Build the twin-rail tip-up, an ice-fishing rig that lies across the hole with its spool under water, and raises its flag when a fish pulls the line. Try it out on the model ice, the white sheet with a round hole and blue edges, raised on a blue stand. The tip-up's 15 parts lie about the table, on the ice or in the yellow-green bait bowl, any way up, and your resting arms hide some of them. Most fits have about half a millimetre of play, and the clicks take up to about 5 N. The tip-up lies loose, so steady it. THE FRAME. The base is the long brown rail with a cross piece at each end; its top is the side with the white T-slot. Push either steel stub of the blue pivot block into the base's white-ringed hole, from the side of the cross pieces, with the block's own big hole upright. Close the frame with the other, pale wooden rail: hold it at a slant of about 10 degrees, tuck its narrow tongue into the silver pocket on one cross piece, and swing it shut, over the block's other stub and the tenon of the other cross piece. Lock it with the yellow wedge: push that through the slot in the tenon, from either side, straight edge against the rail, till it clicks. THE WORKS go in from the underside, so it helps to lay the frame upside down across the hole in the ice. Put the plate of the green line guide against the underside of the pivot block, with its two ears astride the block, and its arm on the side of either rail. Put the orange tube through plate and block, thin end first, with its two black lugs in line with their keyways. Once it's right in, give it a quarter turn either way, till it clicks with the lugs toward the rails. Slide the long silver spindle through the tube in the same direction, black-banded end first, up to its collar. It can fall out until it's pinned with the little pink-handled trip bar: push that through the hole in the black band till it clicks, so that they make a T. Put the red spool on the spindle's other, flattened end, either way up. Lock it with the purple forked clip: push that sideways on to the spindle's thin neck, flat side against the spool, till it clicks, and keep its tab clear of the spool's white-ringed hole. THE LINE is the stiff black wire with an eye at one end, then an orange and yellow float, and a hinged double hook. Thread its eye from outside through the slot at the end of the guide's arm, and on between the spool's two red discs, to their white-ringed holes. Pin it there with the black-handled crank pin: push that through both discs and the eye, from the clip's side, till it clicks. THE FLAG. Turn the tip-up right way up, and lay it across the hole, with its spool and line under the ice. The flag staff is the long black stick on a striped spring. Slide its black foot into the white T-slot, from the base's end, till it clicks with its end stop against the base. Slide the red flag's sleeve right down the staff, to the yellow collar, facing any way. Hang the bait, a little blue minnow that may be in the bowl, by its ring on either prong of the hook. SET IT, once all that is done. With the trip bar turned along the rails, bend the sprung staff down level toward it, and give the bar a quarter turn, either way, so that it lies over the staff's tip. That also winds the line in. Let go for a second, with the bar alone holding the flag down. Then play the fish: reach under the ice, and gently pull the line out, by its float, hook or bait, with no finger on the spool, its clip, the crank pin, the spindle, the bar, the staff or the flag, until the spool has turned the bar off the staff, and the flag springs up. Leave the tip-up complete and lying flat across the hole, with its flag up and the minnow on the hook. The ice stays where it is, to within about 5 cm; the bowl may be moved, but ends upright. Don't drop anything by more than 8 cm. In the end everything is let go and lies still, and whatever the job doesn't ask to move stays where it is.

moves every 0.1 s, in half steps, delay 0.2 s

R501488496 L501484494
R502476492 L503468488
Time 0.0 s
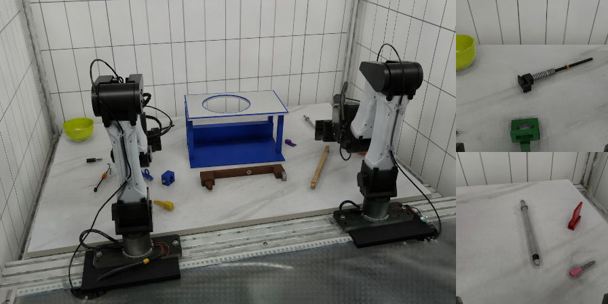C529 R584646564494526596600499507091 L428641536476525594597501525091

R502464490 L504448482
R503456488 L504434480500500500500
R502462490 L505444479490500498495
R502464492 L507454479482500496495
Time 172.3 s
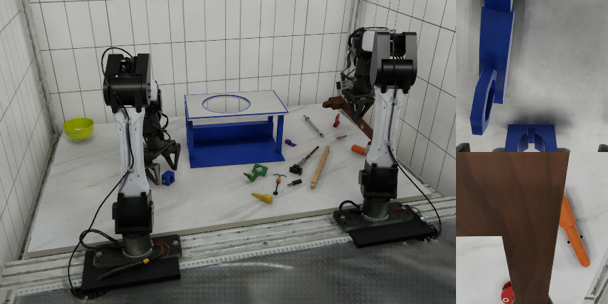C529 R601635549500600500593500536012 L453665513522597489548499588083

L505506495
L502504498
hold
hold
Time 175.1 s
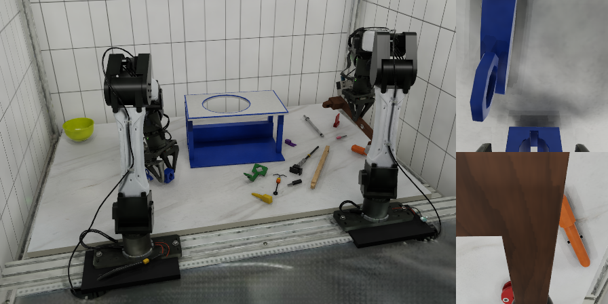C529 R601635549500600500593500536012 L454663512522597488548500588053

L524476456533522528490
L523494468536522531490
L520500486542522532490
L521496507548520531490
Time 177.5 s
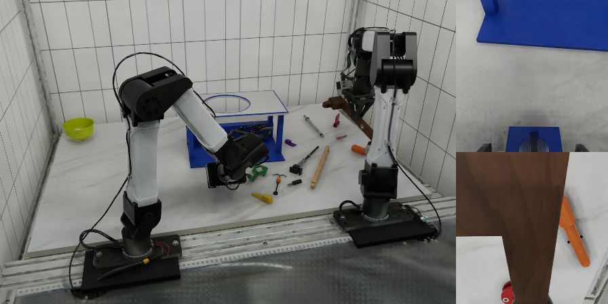C529 R601635549500600500593500536012 L495661509481559579597500523053

L503496515518500502490
L499498512516498502490
L496502509514498501490
L496502507514498501490
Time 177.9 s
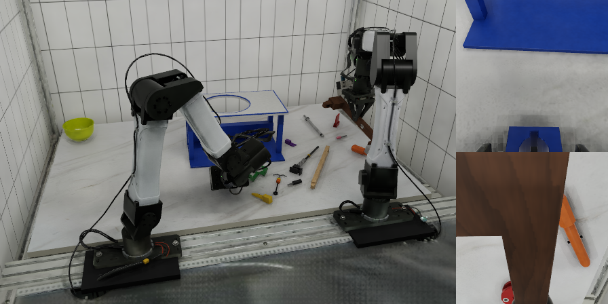C529 R601635549500600500593500536012 L496663510482556581598501521053

L494504507512498501490
L496498507512498501490
L495498505510500502490
L493496503508500502490
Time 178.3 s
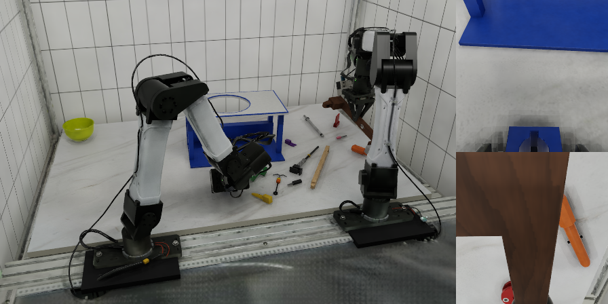C529 R601635549500600500593500536012 L497665511481554582598500522053

L492496500507500504490
L492498500505500503490
L492498500505500503490
L492496500505500503490
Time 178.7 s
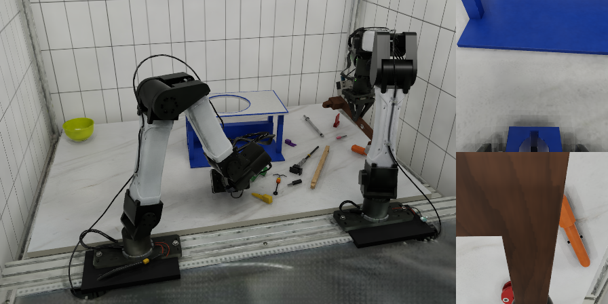C529 R601635549500600500593500536012 L497665511481553583598500522053

L492496500505500503490
L492496500505500503490
L492498500505500503490
L492496500505500503490
L492496500505500503490
L492498500
L492498500
L492496500
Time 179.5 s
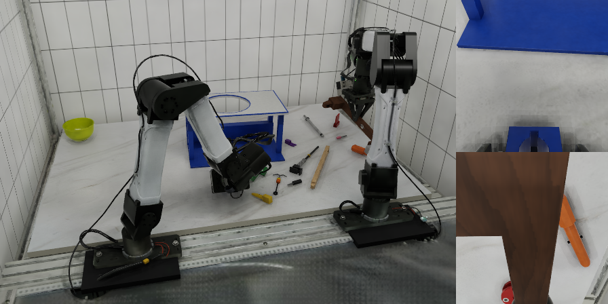C529 R601635549500600500593500536012 L497665511482553583598500521053

L492496500
L492496500
L494496501
L492496500
L494496501
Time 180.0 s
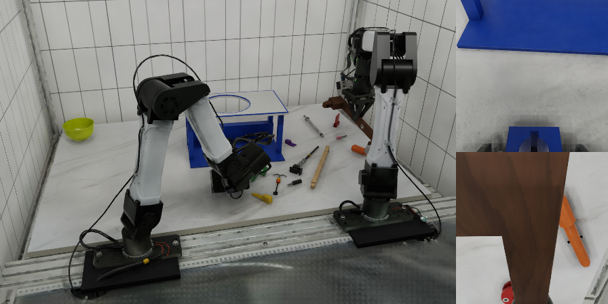C529 R601635549500600500593500536012 L496665511482552583598500521053

L494496501
L494498501
L494498501
L494496501
L494498501
L494498501
L494496501504498501514
L494496499504498501514
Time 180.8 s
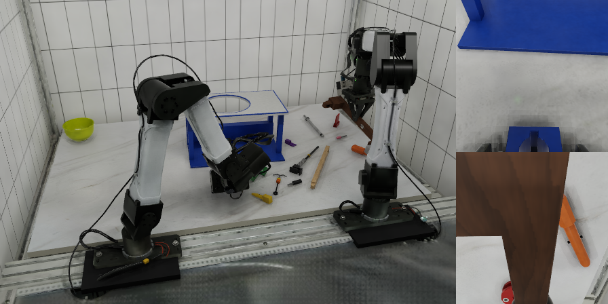C529 R601635549500600500593500536012 L496665511482552583598500521053

L494496501504498501513
L496496501
L496496501
L496496501
